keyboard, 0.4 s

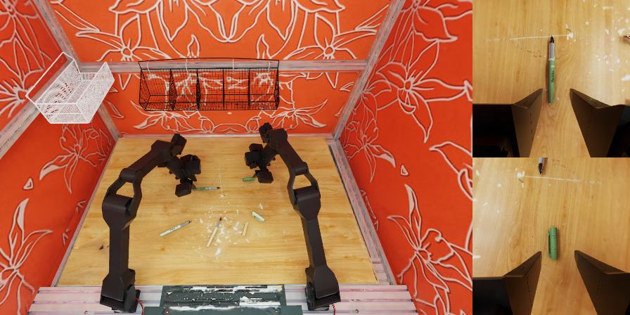R 71 825 608, -39 92 2, -19 -10 98, 43. L -183 824 546, 39 92 1, 5 -2 -100, 36. Camera 882, 0 77 64, 100 1 0

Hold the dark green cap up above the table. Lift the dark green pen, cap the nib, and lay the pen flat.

R> a1 f31 s3 k1 e1 l1 x8 L> f33 w4 i1 e1 x8
